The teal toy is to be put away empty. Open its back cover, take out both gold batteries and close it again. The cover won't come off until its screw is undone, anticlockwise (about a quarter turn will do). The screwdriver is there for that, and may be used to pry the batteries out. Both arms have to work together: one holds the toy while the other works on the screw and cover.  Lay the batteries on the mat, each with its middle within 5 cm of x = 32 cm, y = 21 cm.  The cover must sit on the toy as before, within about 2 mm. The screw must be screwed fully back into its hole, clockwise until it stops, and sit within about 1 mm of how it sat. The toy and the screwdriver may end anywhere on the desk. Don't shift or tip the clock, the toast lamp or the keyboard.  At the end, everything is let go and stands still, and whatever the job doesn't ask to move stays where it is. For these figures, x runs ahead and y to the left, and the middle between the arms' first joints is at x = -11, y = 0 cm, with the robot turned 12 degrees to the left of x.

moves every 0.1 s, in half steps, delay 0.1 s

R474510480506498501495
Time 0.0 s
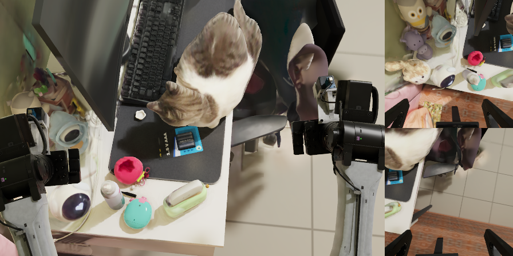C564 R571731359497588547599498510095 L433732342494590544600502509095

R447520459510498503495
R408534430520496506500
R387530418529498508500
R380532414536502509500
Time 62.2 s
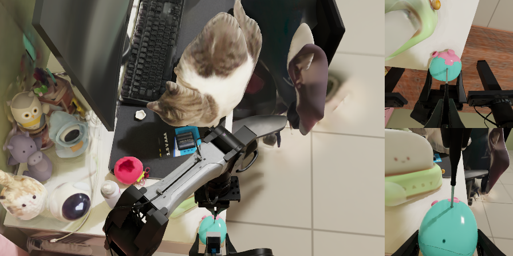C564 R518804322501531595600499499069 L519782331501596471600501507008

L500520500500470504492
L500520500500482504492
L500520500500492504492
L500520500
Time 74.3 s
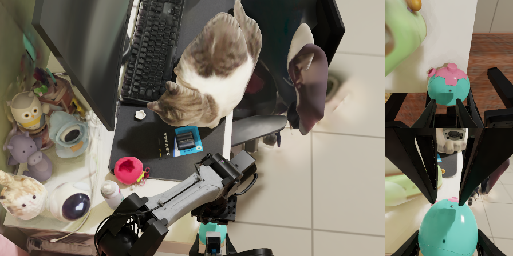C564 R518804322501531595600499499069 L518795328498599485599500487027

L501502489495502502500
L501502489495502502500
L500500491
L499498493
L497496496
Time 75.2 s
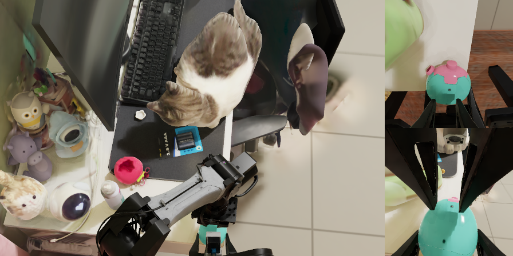C564 R518804322501531595600499499069 L518795327497598482599501486027

L503496504
L503496504
L503498504
hold
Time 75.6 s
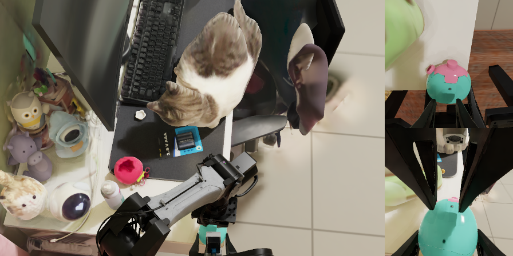C564 R518804322501531595600499499069 L518795327497598482599501486027

hold
L502500501502500501540
L502502501502500501540
L503510499502500501529
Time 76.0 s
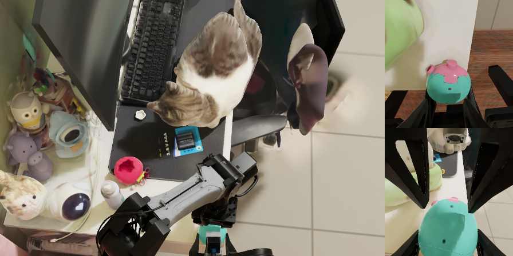C564 R518804322501531595600499499069 L518795327497598482599501486057

L504518497500500500509
L504518497500500500505
L502524496
L500526496
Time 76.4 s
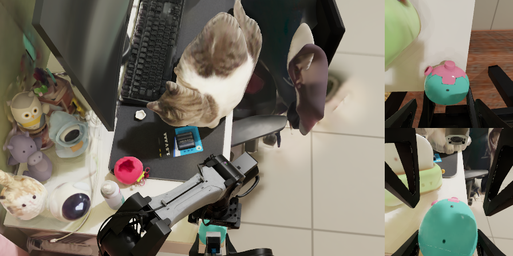C564 R518804322501531595600499499069 L519796327497598483599500486075

L499530493
L497528492
L498526495
L498524495
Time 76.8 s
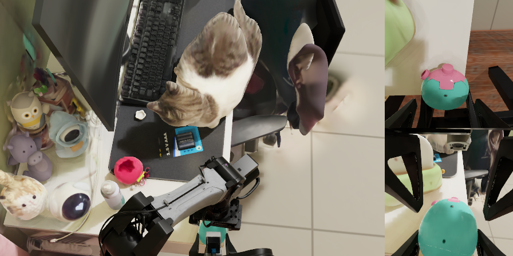C564 R518804322501531595600499499069 L519798327497598483599500485075

L498524495
L496522494
L495518493
L495516493
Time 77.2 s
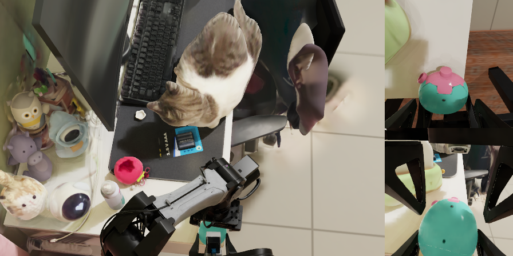C564 R518804322501531595600499499069 L520799327498599483599500485075

L495516493
L496512495
L498506499
hold
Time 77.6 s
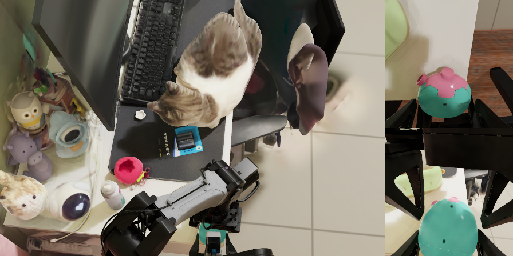C564 R518804322501531595600499499069 L519801326497598483599501485075

hold
hold
L496502498500500500495
L495502497500500500495
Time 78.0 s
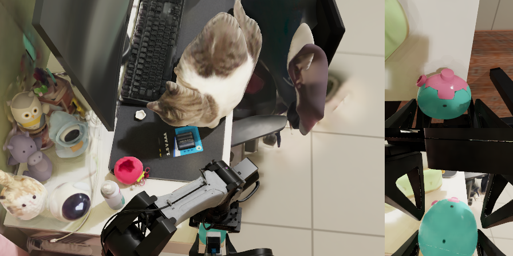C564 R518804322501531595600499499069 L519801326497598483599501486075

L496502498500500500494
L498498499500500500494
L496498498500500500494
L498496499500500500494
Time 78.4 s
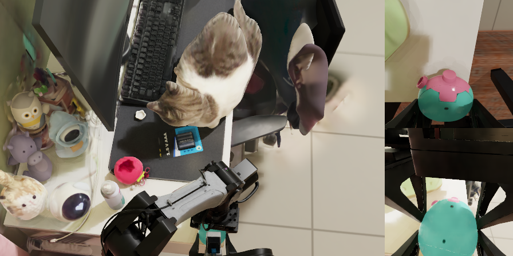C564 R518804322501531595600499499069 L518802326496598483599501486067

L499496497500500500494
L499496497500500500495
L499496497500500500495
L499496497500500500507
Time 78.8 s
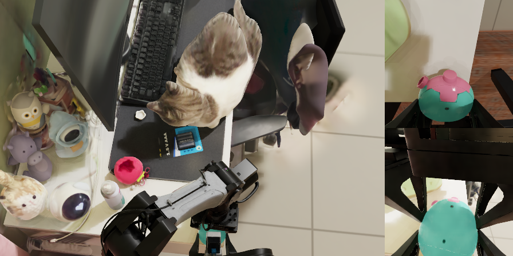C564 R518804322501531595600499499069 L518802326496598483599501486066

hold
hold
hold
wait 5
L501498498500500500514
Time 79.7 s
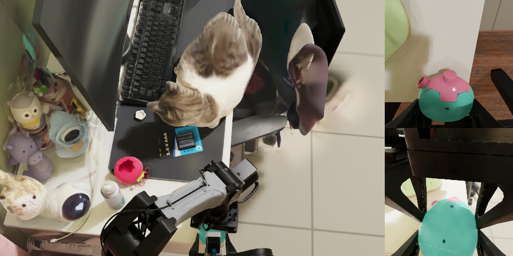C564 R518804322501531595600499499069 L518802326497599483599501486066

L499498497498500499506
hold
L500500500498502499495
hold
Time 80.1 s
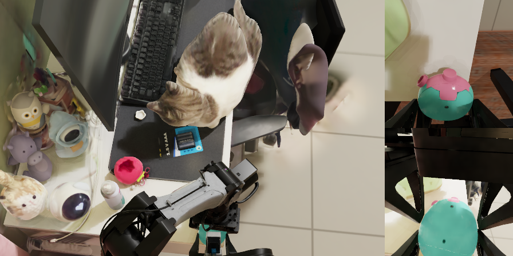C564 R518804322501531595600499499069 L518801326497598483599501487072

hold
hold
L499498502
L500496500
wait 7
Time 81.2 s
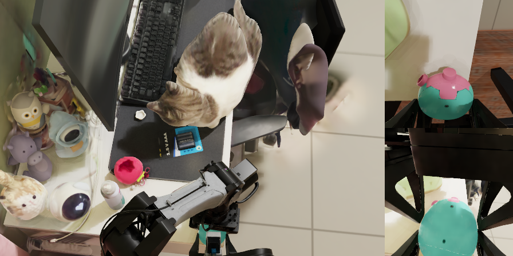C564 R518804322501531595600499499069 L518801325497598483599501486071

hold
L503500504
L503502504
L504500505503498499495
